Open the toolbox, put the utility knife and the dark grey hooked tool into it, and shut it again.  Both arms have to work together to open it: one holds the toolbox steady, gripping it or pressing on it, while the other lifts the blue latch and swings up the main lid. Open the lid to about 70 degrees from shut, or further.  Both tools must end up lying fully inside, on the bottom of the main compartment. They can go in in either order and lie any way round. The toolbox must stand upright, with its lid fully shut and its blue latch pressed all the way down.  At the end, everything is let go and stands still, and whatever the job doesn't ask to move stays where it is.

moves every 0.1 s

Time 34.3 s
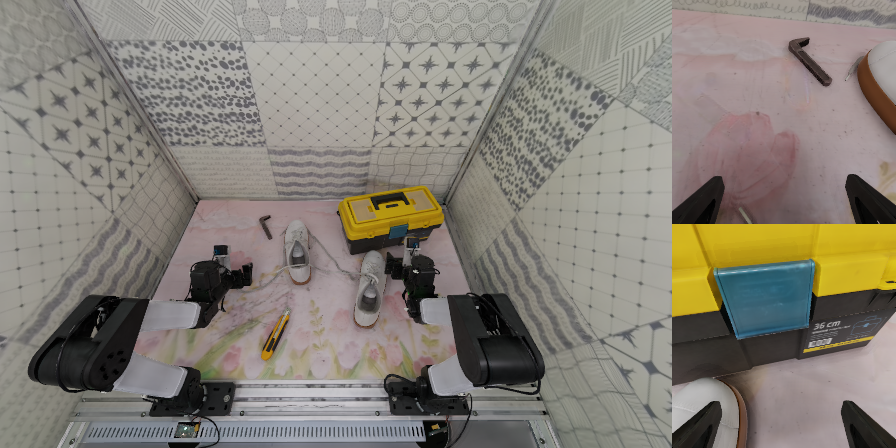C551 R555681365500541591600501500091 L412690357502553585600494501091

R500499500501499500500 L502493501500500500495
R500497501502498500500 L504486502501501500495
R500494501503496500500 L509471505502502500484
R500492501504495500500 L512457510503503500486
R500490502505494500500 L512456511503502500493
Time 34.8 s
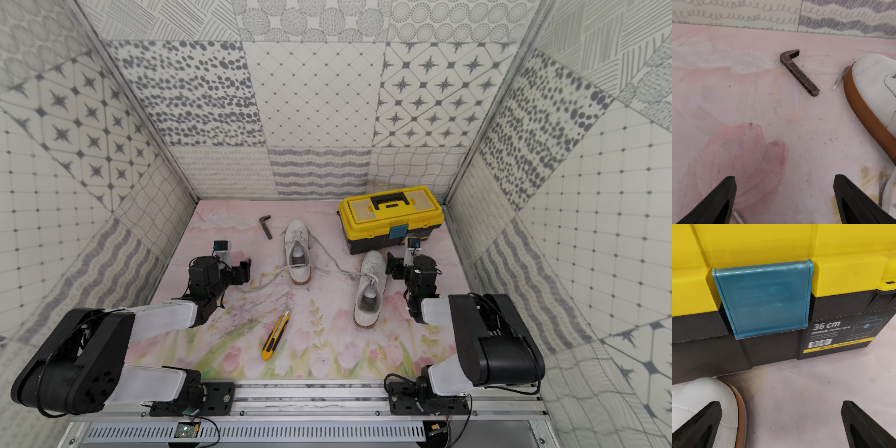C551 R556681365498541591600501502091 L415682358505550586600494498073

R499487502507493499500 L513460508501502501485
R498485502508492499500 L515467503499502501485
R497484502508491499500 L516466502498502501492
R497484502508491499500 L522465501500502501486
R496484502508491499500 L527467499501502501486
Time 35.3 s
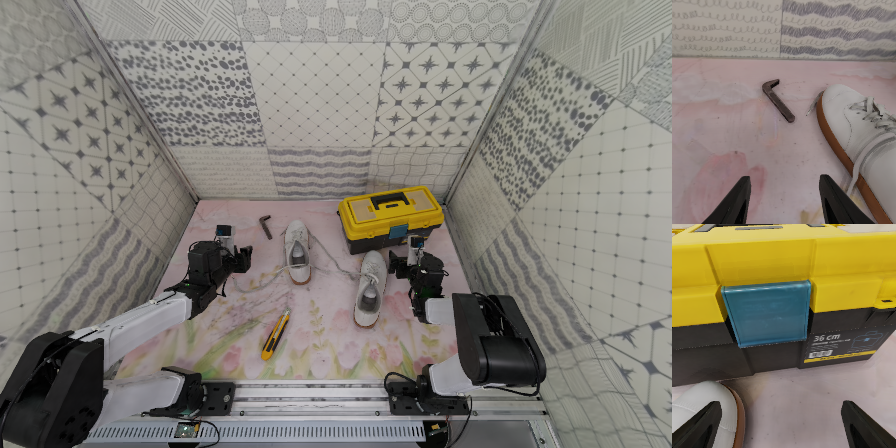C551 R557678366491536593600502509091 L423667361509548587600495492049

R496485502508492499500 L530473496501502501492
R496486502508492499500 L532479493502502501490
R497487501507493499500 L533481493503501500490
R497489501506493499500 L534483492504501500495
R497490500505494499500 L535482493505500499491
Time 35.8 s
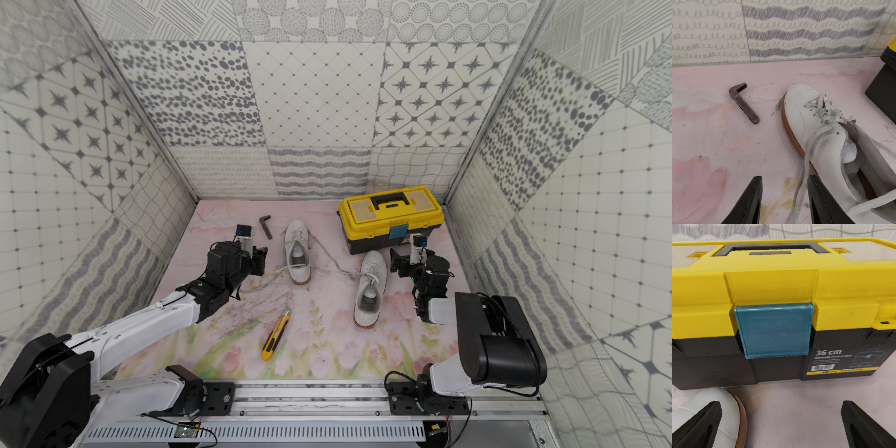C551 R557675366485531594599501515091 L440663356516548586599496484034

R497491501505494499500 L536483494505499499491
R497491501505495499500 L535485495505499499495
R497491501505496499500 L535487496505499500491
R498492501505496499500 L535487496505499500491
R498493501504497499500 L536485497506499499495
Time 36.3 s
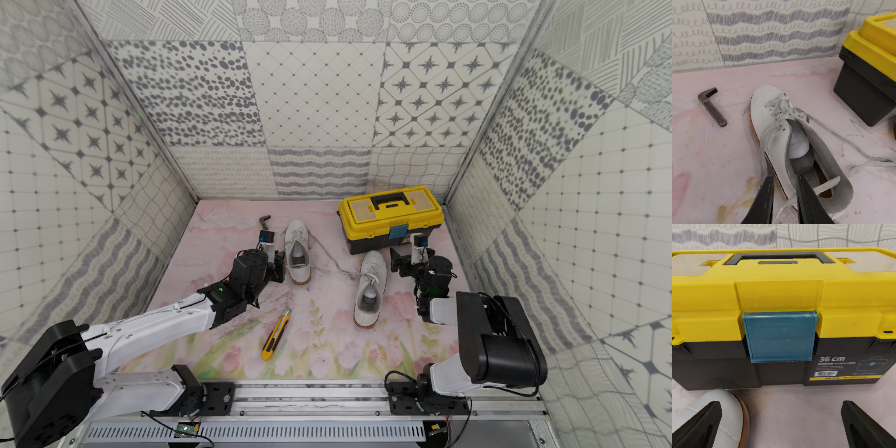C551 R557673366481528594598501519091 L458662351521546586597499477019

R499494501504497499500 L538483497506499498491
R498495501503498499500 L538484496506499497491
R499495501503498499500 L538484496506499497500
R499495501503498499500 L539486500506499497500
R499495501503498499500 L540488503506500498500
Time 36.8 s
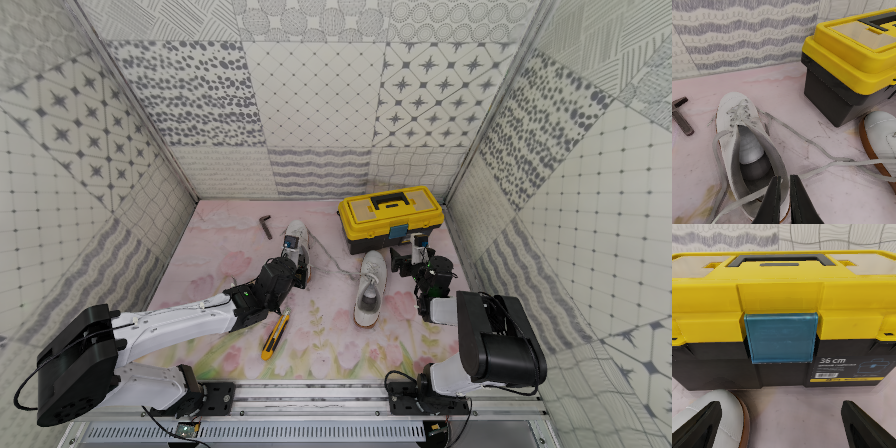C551 R556673366480528594598501520091 L475661348525543587596501472009

R499496501503499499500 L540489505506500498500
R499496501 L538493513506500498491
R499496500 L537496521506500497491
R500496500 L532497524506500497500
R500496500 L527498525505500497500
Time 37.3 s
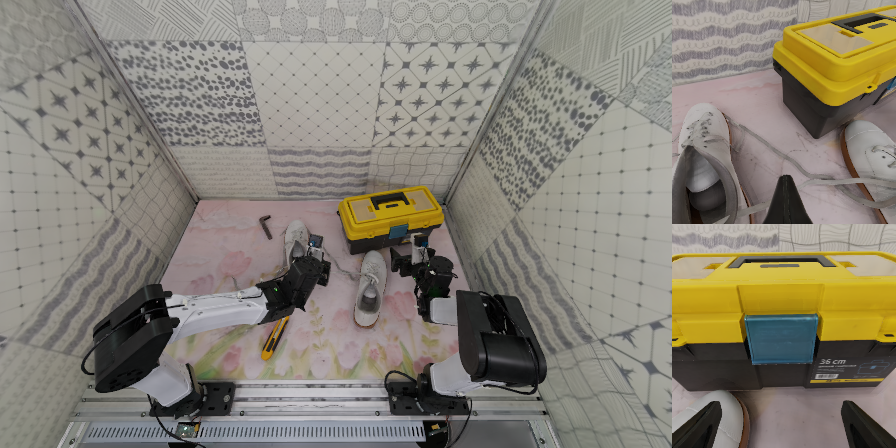C551 R556673366480527594598501520091 L488664352526541587596502470000

R500496500 L523496524505501498500
R499496500 L520495523505501498500
R499496500 L515495518504501498500
R499496500 L512496516503501498500
R500496500 L511496515503501498500
